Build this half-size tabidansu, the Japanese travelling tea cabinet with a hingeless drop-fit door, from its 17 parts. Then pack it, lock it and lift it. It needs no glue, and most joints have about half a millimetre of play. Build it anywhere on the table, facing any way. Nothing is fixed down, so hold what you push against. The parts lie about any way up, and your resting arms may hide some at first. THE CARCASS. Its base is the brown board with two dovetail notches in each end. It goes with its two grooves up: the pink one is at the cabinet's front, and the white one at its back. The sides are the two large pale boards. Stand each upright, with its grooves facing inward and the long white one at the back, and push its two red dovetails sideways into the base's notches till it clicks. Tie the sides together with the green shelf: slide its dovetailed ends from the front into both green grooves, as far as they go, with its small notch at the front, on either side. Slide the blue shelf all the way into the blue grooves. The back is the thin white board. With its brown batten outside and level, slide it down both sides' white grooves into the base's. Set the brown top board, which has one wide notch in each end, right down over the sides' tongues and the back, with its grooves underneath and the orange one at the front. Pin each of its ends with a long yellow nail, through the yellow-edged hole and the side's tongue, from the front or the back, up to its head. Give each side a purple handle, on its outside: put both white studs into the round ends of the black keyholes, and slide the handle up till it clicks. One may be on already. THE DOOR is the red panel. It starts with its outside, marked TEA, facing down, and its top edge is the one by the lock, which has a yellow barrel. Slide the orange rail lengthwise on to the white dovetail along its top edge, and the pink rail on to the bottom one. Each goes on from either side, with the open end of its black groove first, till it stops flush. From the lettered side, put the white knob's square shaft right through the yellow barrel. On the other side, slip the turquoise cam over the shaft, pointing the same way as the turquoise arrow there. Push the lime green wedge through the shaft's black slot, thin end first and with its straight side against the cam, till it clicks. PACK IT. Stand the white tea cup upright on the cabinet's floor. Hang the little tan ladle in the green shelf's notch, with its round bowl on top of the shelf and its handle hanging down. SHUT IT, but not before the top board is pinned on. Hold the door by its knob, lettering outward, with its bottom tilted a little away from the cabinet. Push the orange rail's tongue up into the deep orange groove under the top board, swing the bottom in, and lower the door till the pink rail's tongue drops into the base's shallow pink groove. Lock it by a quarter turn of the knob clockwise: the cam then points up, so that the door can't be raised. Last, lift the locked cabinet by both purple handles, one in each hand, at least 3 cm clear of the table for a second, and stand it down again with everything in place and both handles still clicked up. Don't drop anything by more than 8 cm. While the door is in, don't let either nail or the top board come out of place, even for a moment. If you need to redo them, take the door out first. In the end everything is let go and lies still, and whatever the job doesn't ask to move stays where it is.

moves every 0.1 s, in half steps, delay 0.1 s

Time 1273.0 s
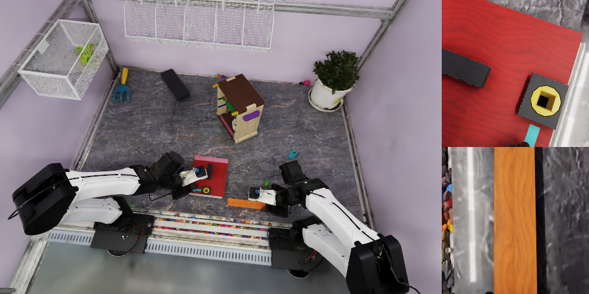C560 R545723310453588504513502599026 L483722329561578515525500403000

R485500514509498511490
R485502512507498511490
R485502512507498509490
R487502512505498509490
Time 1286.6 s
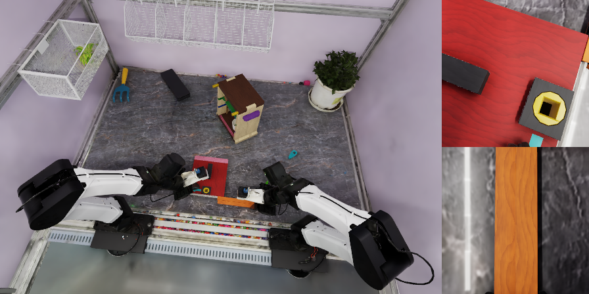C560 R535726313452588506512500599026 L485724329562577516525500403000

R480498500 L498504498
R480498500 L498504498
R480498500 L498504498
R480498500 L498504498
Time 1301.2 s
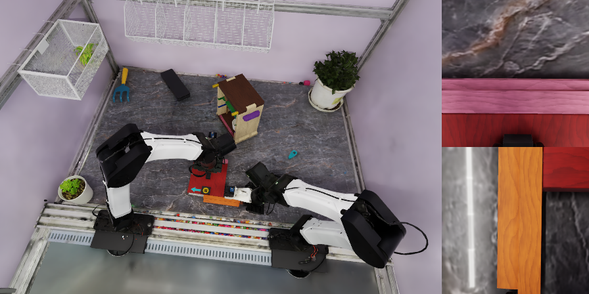C560 R526726313457590503513502599000 L496724351503597525599500487018

R479496512506504503500 L496506498
R477496513506502503500 L496506498
R475496513506502503500 L496506498
R479496514506504501500 L496506498
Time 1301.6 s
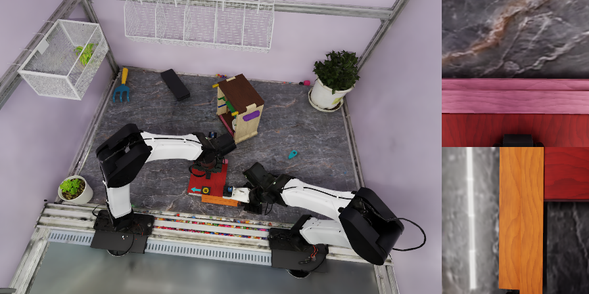C560 R524726313457590503513503599000 L496724351503597525599500487018

R479496514506504501500 L496506498
R477496515506504503500 L496506498
R479496514506504503500 L496506498
R479496514506504503500 L496506498
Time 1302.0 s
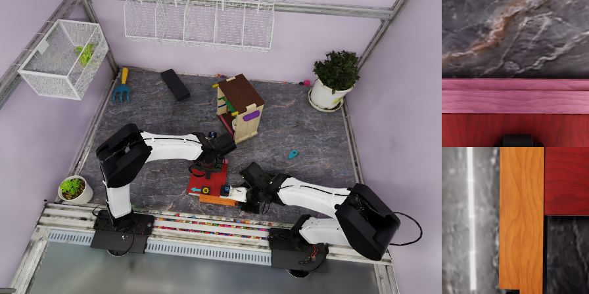C560 R522726314457590503513503599000 L496724351503597525599500487018

R477496515506504501500 L496506498
R477496515508502501500 L496506498
R477498515508502501500 L496506498
R477498515506504503500 L496506498
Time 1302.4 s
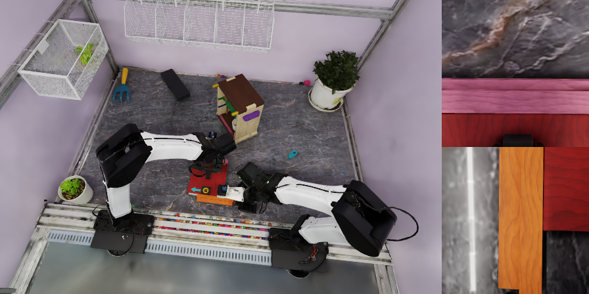C560 R520726314457590503512503599000 L496724351503597525599500487018

R479496514506504503500 L496506498
R479498512506504501500 L496506498
R477498513506504501500 L496506498
R479498512506504501500 L496506498
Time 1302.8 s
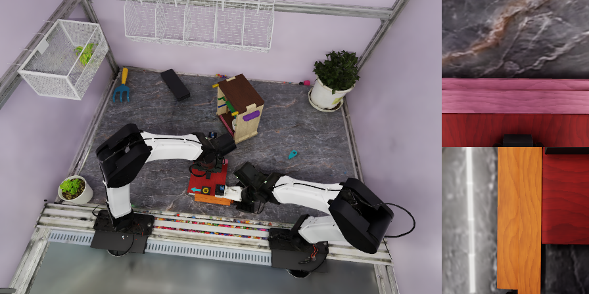C560 R518726314457590503513502599000 L496724351503597525599500487018

R479498512506504503500 L496506498
R479498512506504501500 L496506498
R481498512506502501500 L496506498
R479498512506502501500 L496506498
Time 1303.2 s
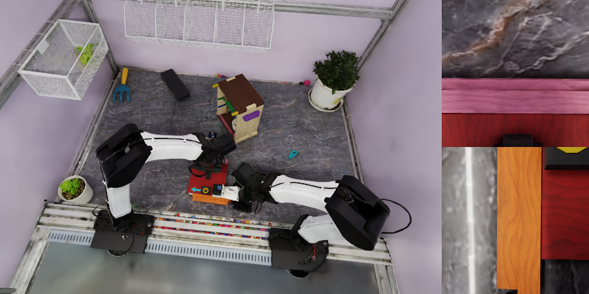C560 R515726315457590504513502599000 L496724351503597525599500487018

R479498512506504501500 L496506498
R481498510506504501500 L496506498
R479498512506504503500 L496506498
R477498513506504503500 L496506498
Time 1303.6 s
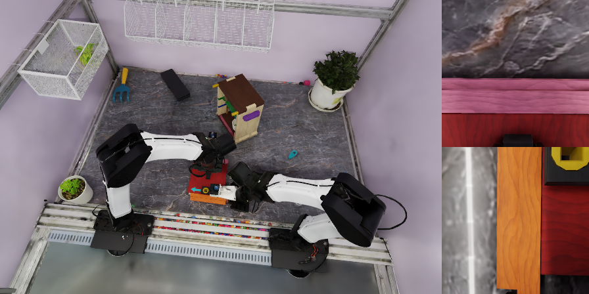C560 R513726315457590504513502599000 L496724351503597525599500487018

R479498512506504501500 L496506498
R477498513506502501500 L496506498
R477498511504502502500 L496506498
R481498510504502502500 L496506498
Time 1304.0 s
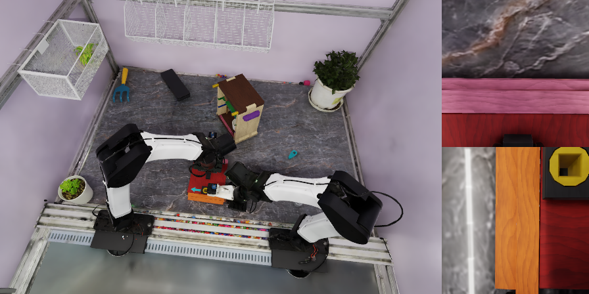C560 R511726316457590504513502599000 L496724351503597525599500487018

R485498508506504503500 L496506498
R491498507506504503500 L496506498
R491498507506502503500 L496506498
R500500500500500500500 L496506498
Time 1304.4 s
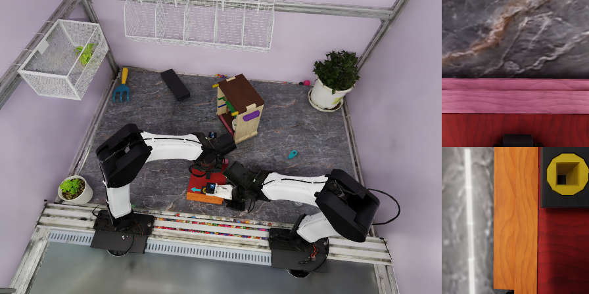C560 R510726316457590504513502599000 L496724351503597525599500487018

L496506498
L496506498
L496506498
R500498500 L496506498
R502496500 L496506498
L496506498
L496506498
L496506498
L496506498
L496506498
L496506498
L496506498
L496506498
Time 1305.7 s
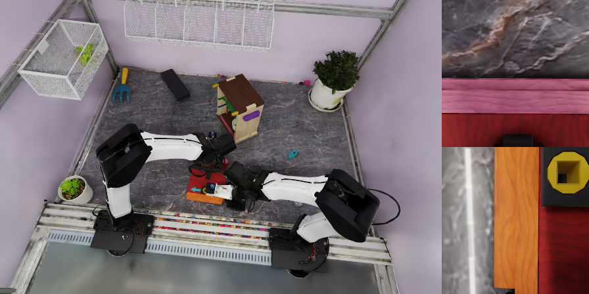C560 R511726316458591503513502599000 L496724351503597525599500487018

L496506498
L498504498
L500500498
hold
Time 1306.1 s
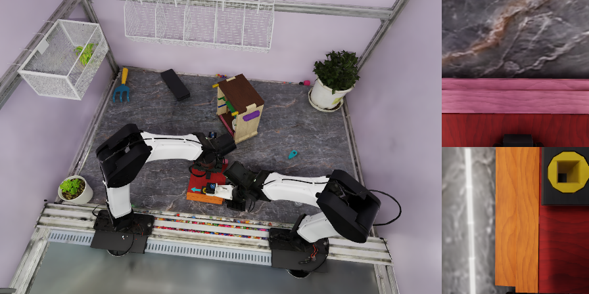C560 R511726316458591504513502599000 L496724351503597525599500487018

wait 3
L500500500500500500530
L500500500500500500530
L500500500500500500525
L508500497
L509500495497502494500
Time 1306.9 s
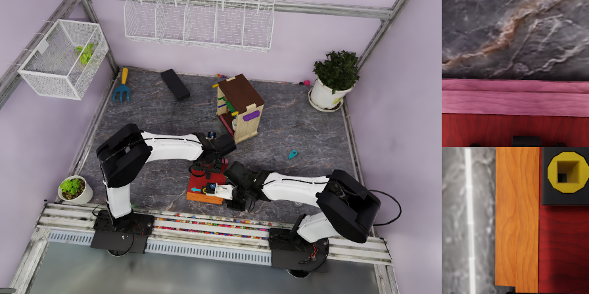C560 R511726316458590504513502599000 L494724351500596527599503488046

L509500495497502494500
L509500495497502494500
L510500497497502494500
L509500495497502494500
L509500495497502494500
L509500495497502494500
L509500495497502494500
L510500497497502494500
L510500497497502494500
L509500495497502494500
L504498498498502498500
L498496498500500500500
L498496498
L498496498
L498496498
L498496498
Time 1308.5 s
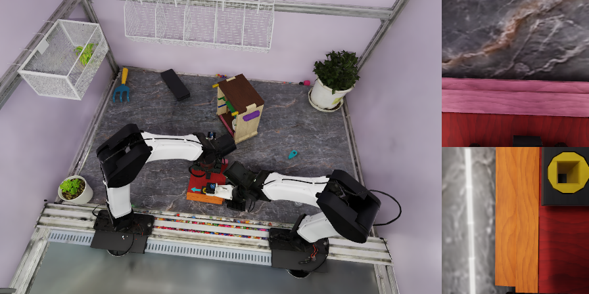C560 R511726316457590504513502599000 L494724351500596527599503489047

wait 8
L502496500
L502496500
hold
L502496500
L502498500
L504498500
L504498500
hold
hold
hold
hold
hold
hold
R510500497500500498500 L498490496498500502500
R521498492498498496500 L493482493
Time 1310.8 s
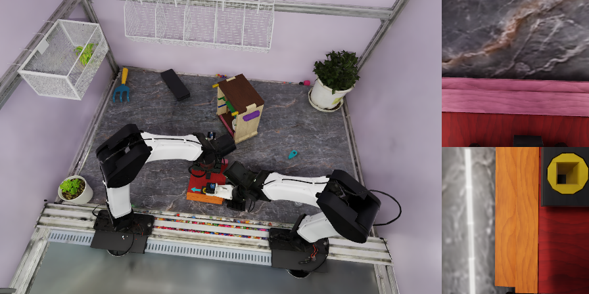C560 R511725316457590504513502599000 L494724351500596527599503489047

R531496486497496494500 L491474489496500504500
R542500481493496491500 L495468489498502504500
R552508480492498485500 L514460498503508494500
R560516477492500481500 L531454507507512487500
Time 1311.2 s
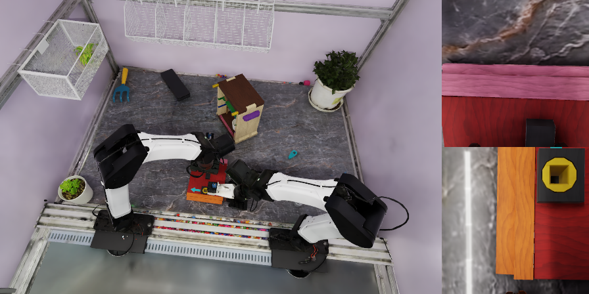C560 R512722316456590505512501599000 L491722349497597524599506488047

R579512473491500471500 L538446512511520477500
R600508473490502465500 L540442516515526470500
R616498473487504459500 L534444520517528468500
R620490474487506455500 L527450521517530468500
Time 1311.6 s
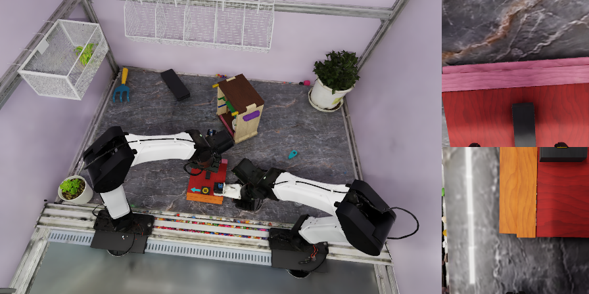C560 R520721315463593503512502599000 L494715348507596527598499478047

R612486473487504457500 L525462523517526470500
R608476476487504459529 L523462526519526470500
R610472474487504459529 L525456527520526468500
R610468476485504459516 L525450529520526468500
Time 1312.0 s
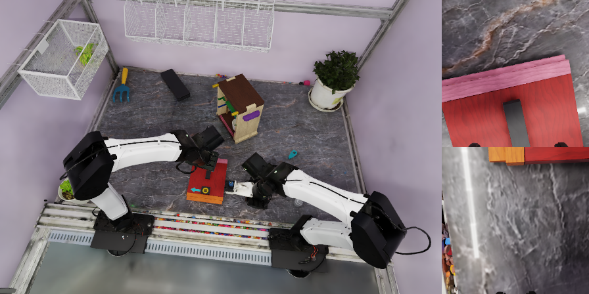C560 R533716314475597502517502599020 L494710349522593530593489465047

R610466474485502457500 L526446531522526465500
R612466473483502458500 L527446529522526465500
R608466472483502460500 L525448525522526465500
R607464470483502460500 L527446525524526465500
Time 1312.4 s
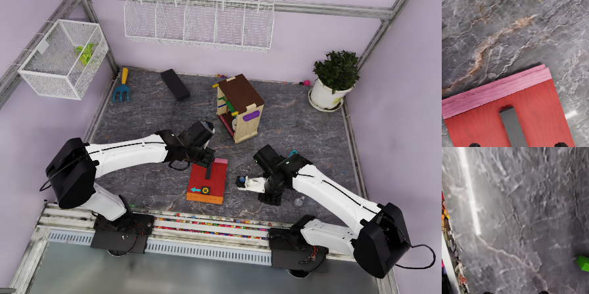C560 R545709315488599501521502598028 L494704351537587533587480454047

R607460470483500460500 L527442527524526463500
R603460470483500460500 L527442527524526463500
R605458470481502460500 L527438527526526463500
R605458468481502460500 L527436525526528463500
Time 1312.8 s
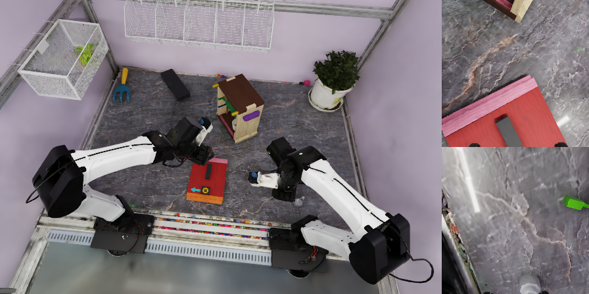C560 R558702316501600499526500597028 L494699353551579534578474444047

R599460469482502462500 L527436523526528463500
R597458471482504466500 L525428525530530460500
R596456475482508468500 L523422526531534456500
R583460483487510473500 L521414526535538452500
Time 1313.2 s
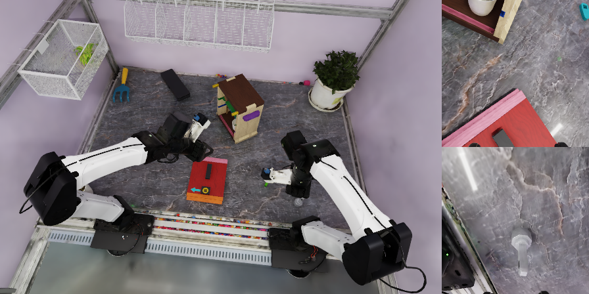C560 R570696316513599497532499595028 L494693355565569533567468433047

R567468484487510477500 L521408524537540450500
R544484481486504483500 L522406520539542449500
R528494477482500486500 L522402516541542449500
R517500474483498490500 L518400516541542449500
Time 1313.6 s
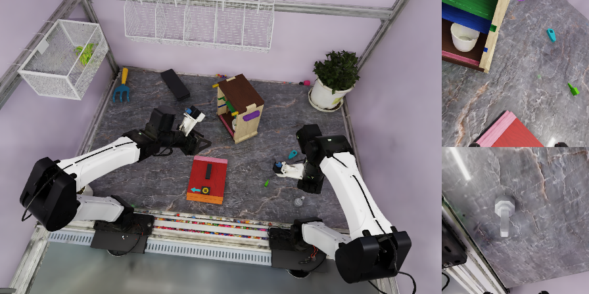C560 R578691317520598498538494592028 L494685359581552529551465422047

R515502474483498490500 L514400515541542449500
R513500476485500492500 L512404513537540450500
R513500476485500492500 L509412511533540452500
R512502479487500493500 L503416508533542454500
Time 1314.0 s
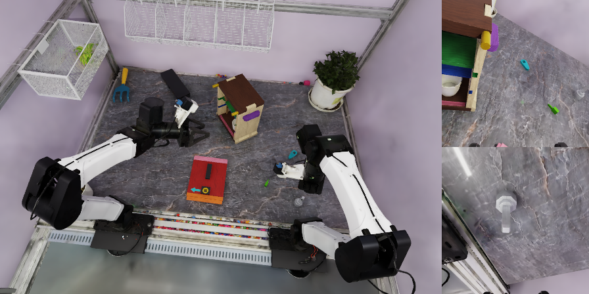C560 R579691317521598496537496593028 L494674362593530521531466411047

R508500485489500495500 L499416506533542456500
R505500491494500497500 L494416503535542458500
R502502496 L494416501536540462500
L496424498533534468500
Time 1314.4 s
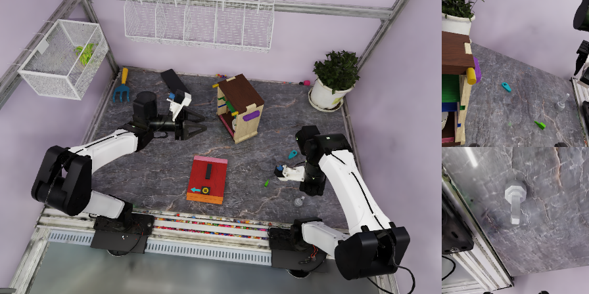C560 R580691314524597491537500593028 L493668364599511508511470405047

L496432504529528473500
L495442509527524475500
L493452513524520479500
L494458515524514481500
